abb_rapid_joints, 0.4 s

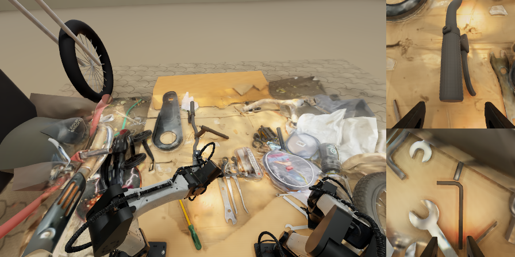R joints -43 74 29 -37 27 72, 90 -469 17, -22 -41 -89, -88 47 0, 30. L joints -53 89 59 -30 -35 -46, 296 48 126, 70 3 -71, 5 -100 1, 62. Camera -74 45 800, 70 3 -72, 1 -100 -3
T_ROB_R: MoveAbsJ [-43.5,74.2,29.3,-37.1,26.7,72.5], vmax, fine, tool0;
T_ROB_R: g_MoveTo 30.5;
T_ROB_L: MoveAbsJ [-53.4,89.3,58.9,-30.1,-35.5,-46.4], vmax, fine, tool0;
T_ROB_L: g_MoveTo 61.9;

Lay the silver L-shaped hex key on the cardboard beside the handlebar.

T_ROB_R: MoveAbsJ [-44.1,74.8,29.0,-36.0,29.2,71.9], vmax, fine, tool0;
T_ROB_R: g_MoveTo 29.8;
T_ROB_L: MoveAbsJ [-52.9,89.8,58.4,-28.6,-37.8,-46.1], vmax, fine, tool0;
T_ROB_L: g_MoveTo 61.6;
